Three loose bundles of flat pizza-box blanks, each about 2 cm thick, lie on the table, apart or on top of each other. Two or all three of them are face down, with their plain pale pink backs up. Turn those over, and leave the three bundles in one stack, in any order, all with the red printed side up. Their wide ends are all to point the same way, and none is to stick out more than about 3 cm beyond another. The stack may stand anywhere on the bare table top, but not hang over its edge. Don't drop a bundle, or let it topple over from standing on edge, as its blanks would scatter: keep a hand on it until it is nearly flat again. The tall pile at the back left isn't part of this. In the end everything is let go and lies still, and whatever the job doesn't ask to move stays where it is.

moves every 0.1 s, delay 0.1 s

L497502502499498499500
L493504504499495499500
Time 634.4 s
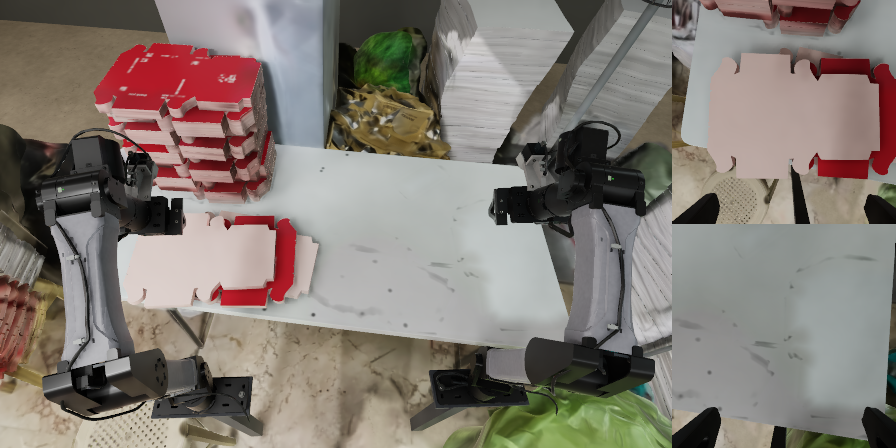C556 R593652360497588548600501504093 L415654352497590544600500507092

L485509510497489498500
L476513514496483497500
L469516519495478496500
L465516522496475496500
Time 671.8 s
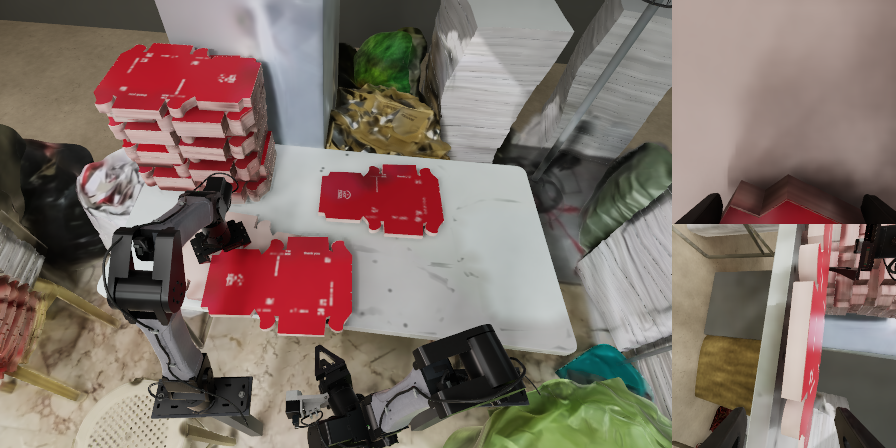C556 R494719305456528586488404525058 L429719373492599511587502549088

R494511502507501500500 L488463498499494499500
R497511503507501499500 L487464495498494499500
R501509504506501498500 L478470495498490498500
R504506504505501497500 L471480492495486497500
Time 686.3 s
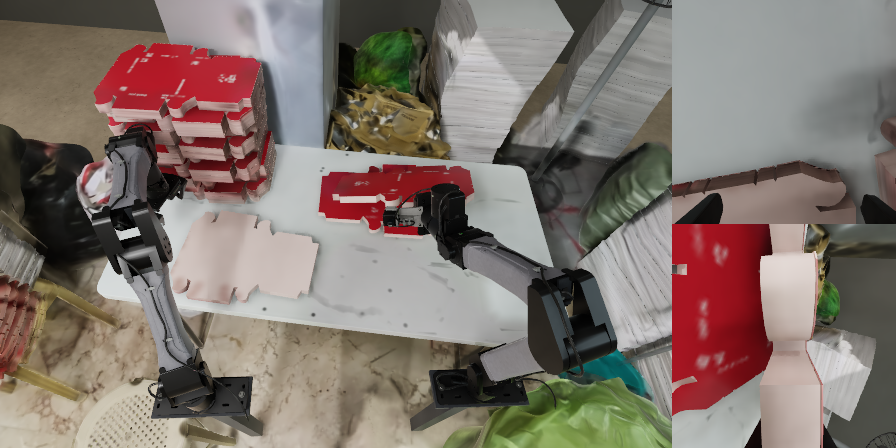C556 R557689396490549586487413548020 L391707397496600507533495594088

R468470515514482510490 L508523490491499496500
R468471515513482509490 L507520490491499496500
R468470514513483510490 L506513492494500497500
R470470510513484510490 L505504495497500498500
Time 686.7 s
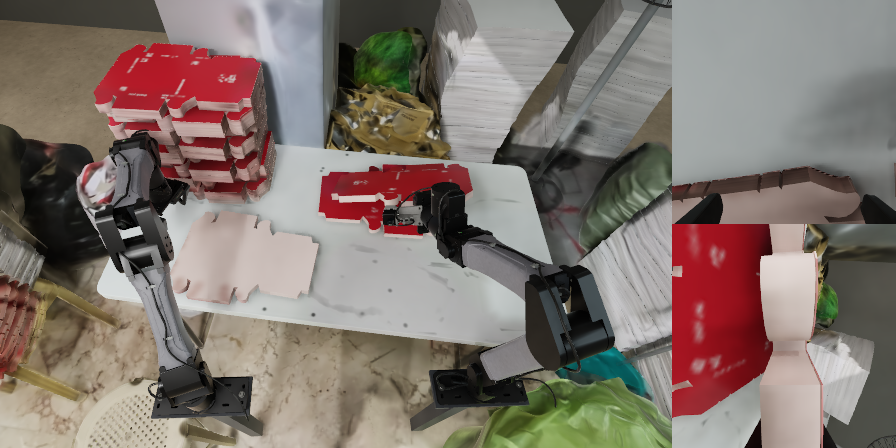C556 R556689398487549586485413547020 L392713395499600499532501595088

R473469507513485510490 L502498498
R476470506512487509490 L501498499
R479471506512489509490 L500498499
R482472507512492508490
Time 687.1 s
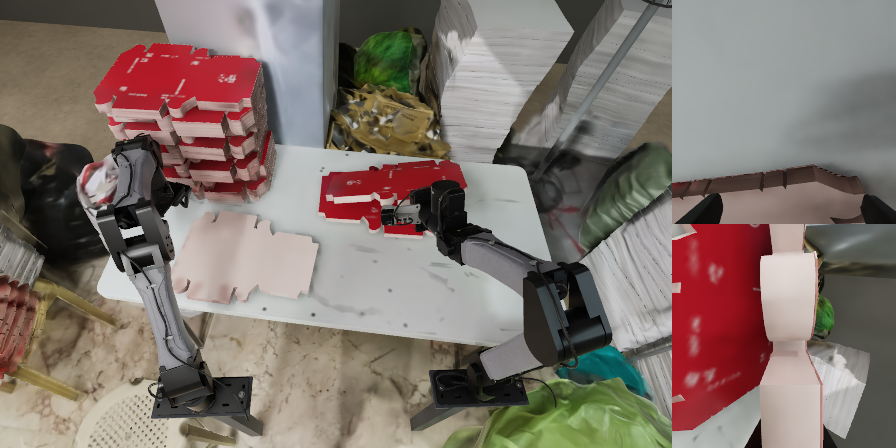C556 R553688398480548585484412545020 L393713395500600498532502595088

R485472507512493508490
R488472508512495507490
R490472509512497506490
R493472510512499506490
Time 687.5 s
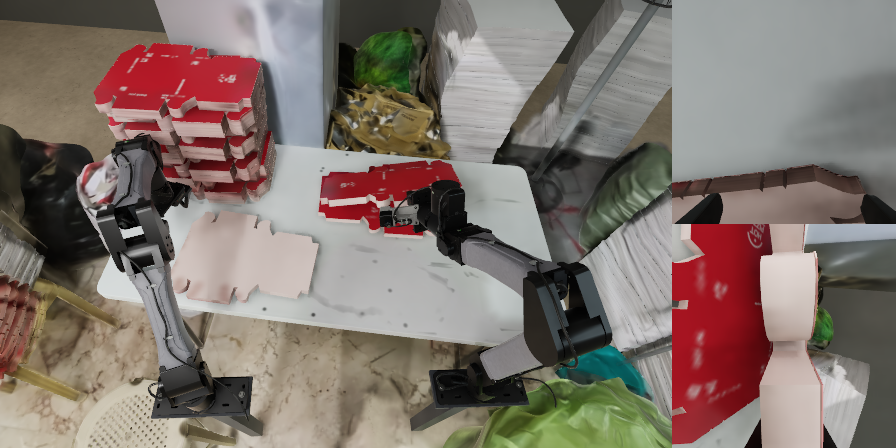C556 R550688397474548584484412545020 L393713395500600498532502595088

R496472511513500505490
R497472511513501505490
R497472511513501505490
R496472511513501505490 L500498501
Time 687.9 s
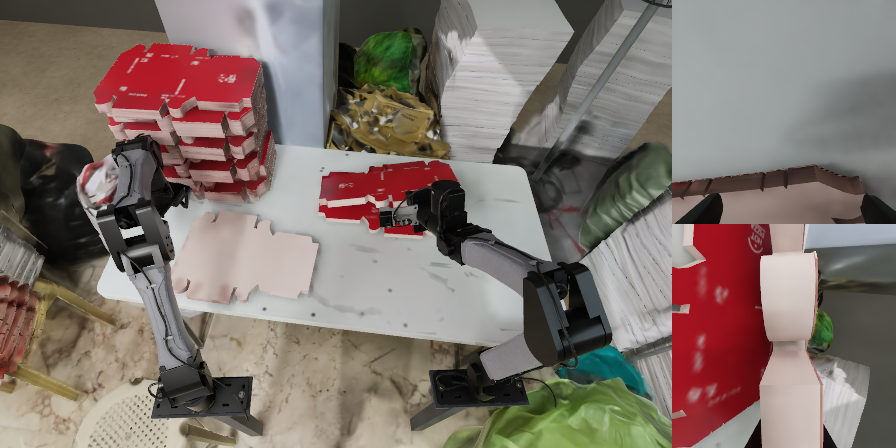C556 R550688397474548584484412545020 L393713394500600498532502595088

R497472511513501505490 L500497501
R497472511512501505490 L500497501
R498472512512501505490 L500497501
R498472511513501505490 L500497501
R497472511513501505490 L500497501
R497472511513501505490 L500497501
R498477512513501505490 L500497501
R498482512513501505490 L500498501
R499493512512501505490 L500498501
R499503511512501505490 L500498501
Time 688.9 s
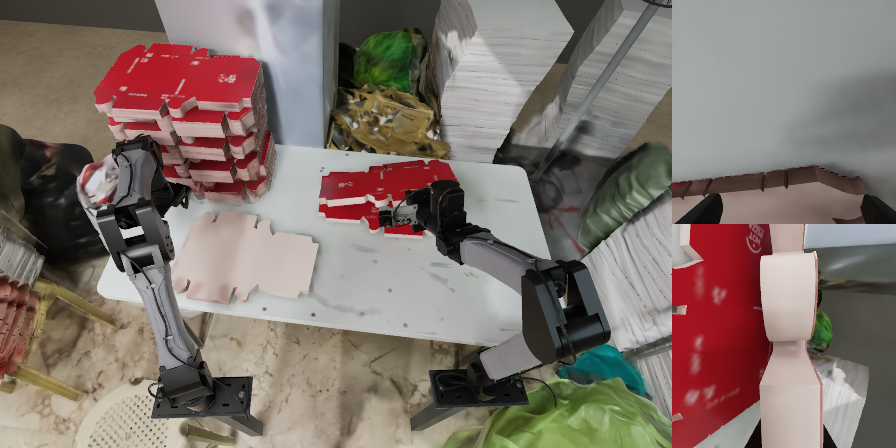C556 R550689399473547584485412544020 L393713394500600498532502595088

R499514510512501504490 L499498501
R500523508511500504490 L499498501
R501527506511500504490
R500526505512500504490
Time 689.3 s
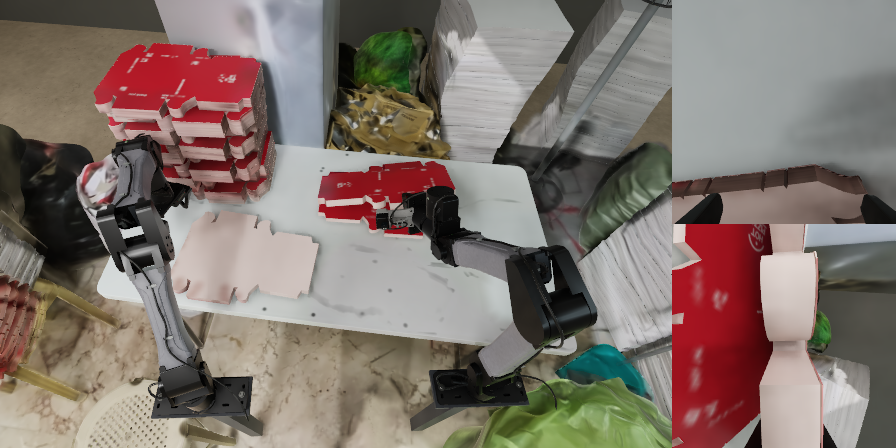C556 R549696402473543586488410541020 L393713394500600498532502595088

R501529501512500502490
R503531497512500502490
R504529493510500500505
R505527490507500499500
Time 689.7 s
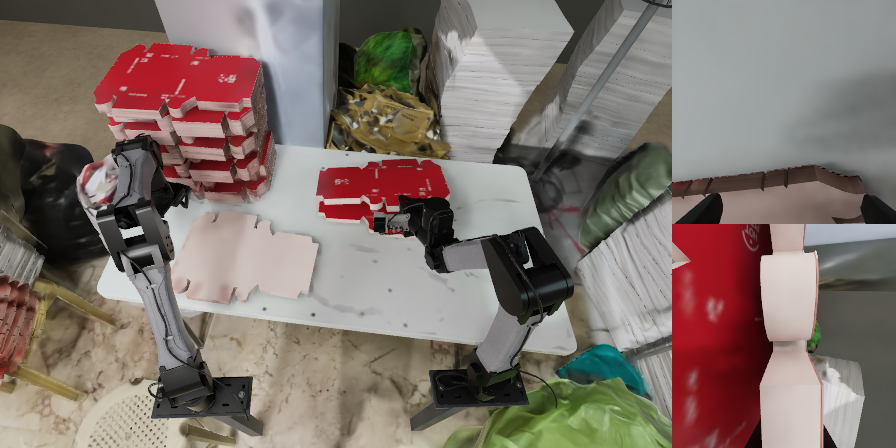C556 R548703405471531591493405530020 L393713394500600498532502595088

R506524488499500496514
R506524487492500493510
R506531486482499490519
R507539485473499487512
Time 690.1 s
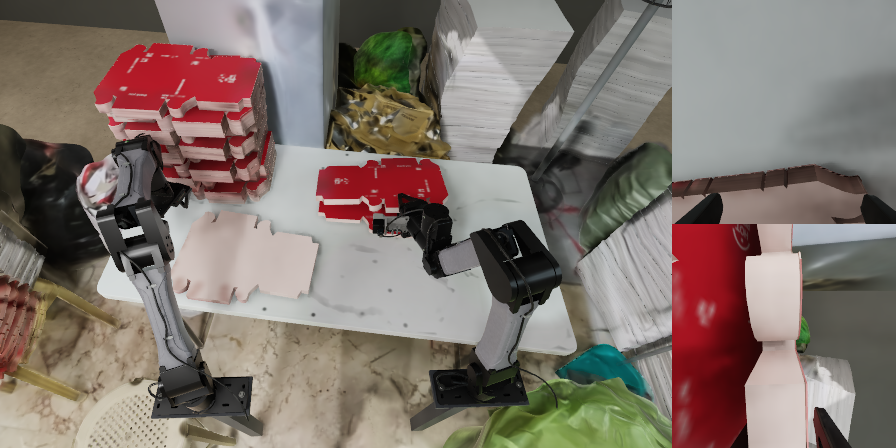C556 R548703407471527592494404526034 L393713394500600498532502595088

R508544481467499485519
R510552475463499484512
R515560461464499484509
R516566457468499485500
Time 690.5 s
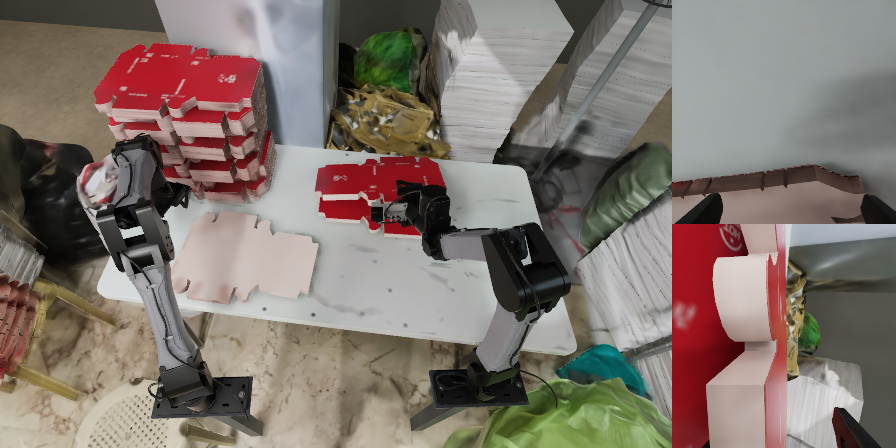C556 R546699411472539588490408538056 L393713395500600498532502595088

R516565457472499487500
R515563460475499488500
R515562462476499488500
R517561455476499488500
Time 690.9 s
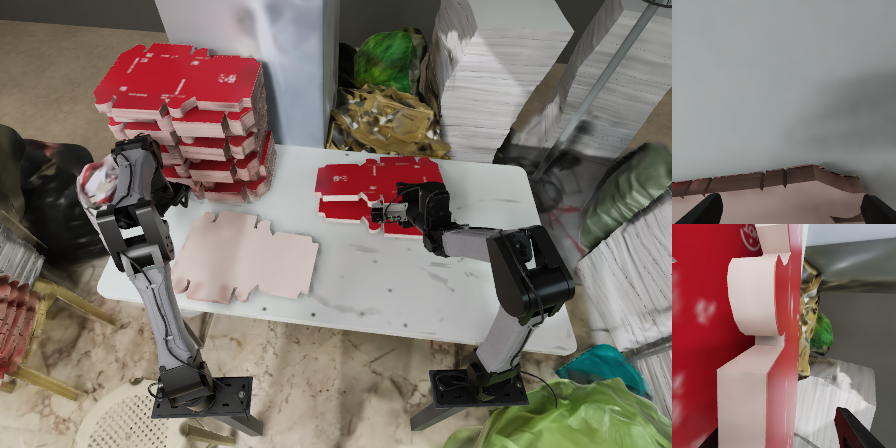C556 R547700409472544585489410543058 L393713395500600498532501595088

R517559456476499488500
R516558458477499489500
R518556453479500490500
R518557454479500490500
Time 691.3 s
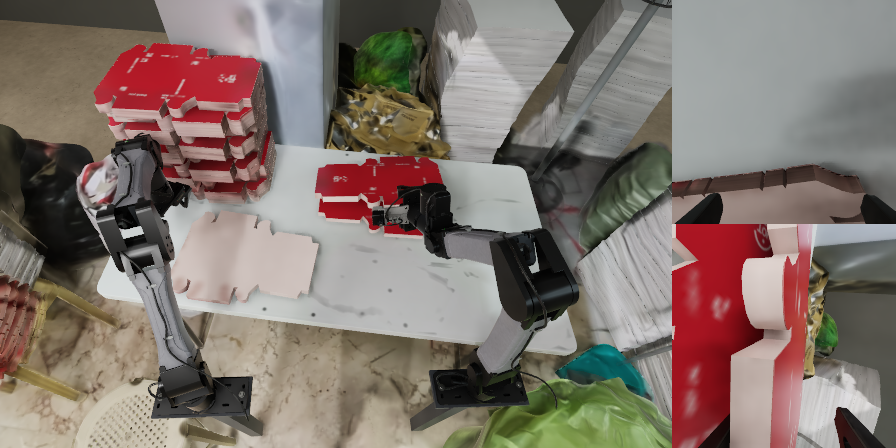C556 R548701406473547584487412545058 L393713395500600498532501595088

R517556457480500490500
R517551455481500491500
R520551447481500491500
R519550449482499491500
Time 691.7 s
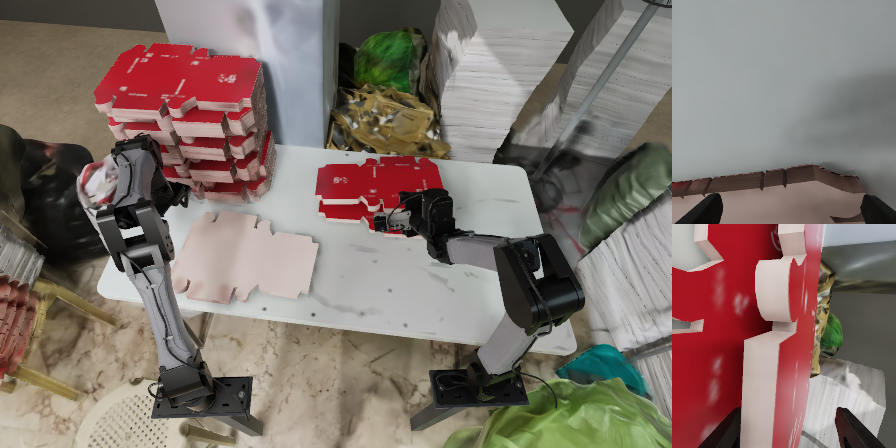C556 R549703401473549583486413547059 L393713395500600498532501595088

R520548449483499491500
R518557455480500491500
R518576454474500489500
R516582458472500488500
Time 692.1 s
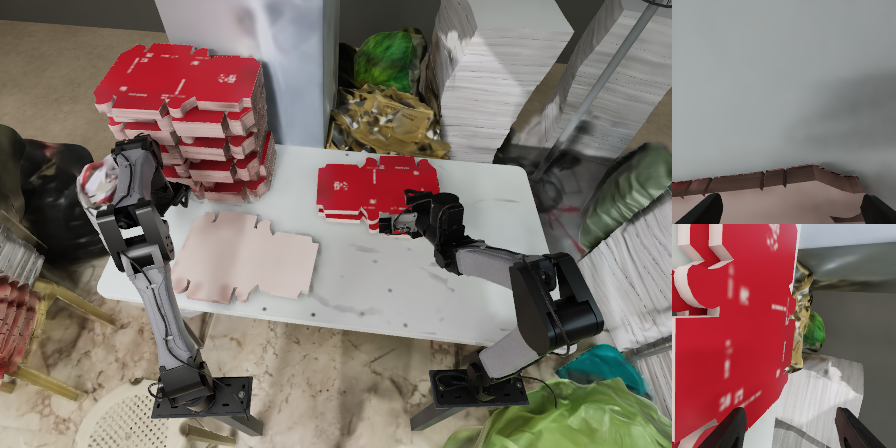C556 R550694398472540587489408539059 L393713395500600498532501595088

R516582460472500488500
R516582460472500488500
R515582460472500488500
R515577462473500489500
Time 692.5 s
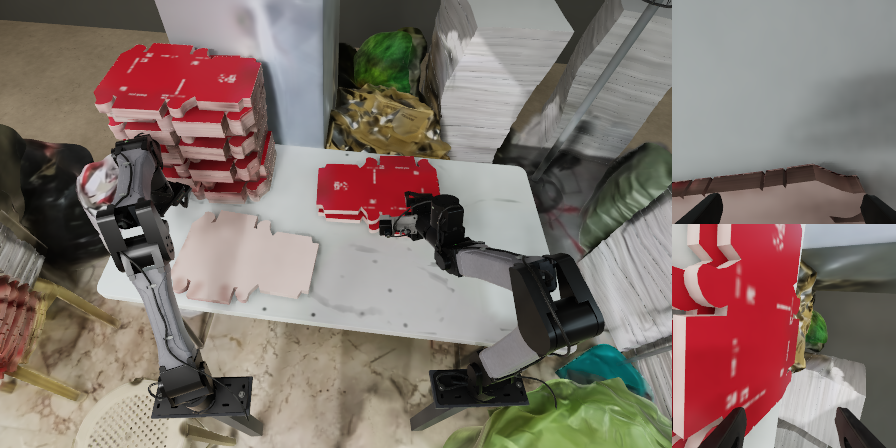C556 R551697396472543586487410541059 L393713395500600498532501595088

R513567467476500490500
R514555462479500492500
R516540457483500493500
R516517454487500495500
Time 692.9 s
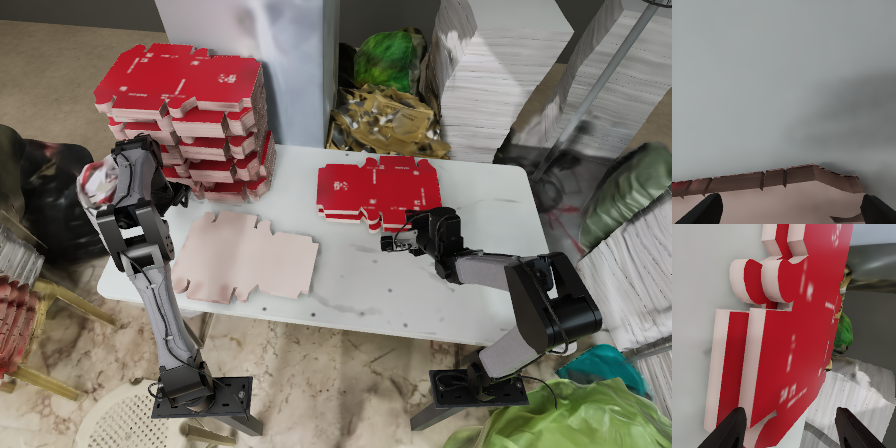C556 R554711387475556579482417553059 L393713395500600498532501595088

R516493456491500497500
R513469464493500498500
R511463468491500498500
R508473473488500497500
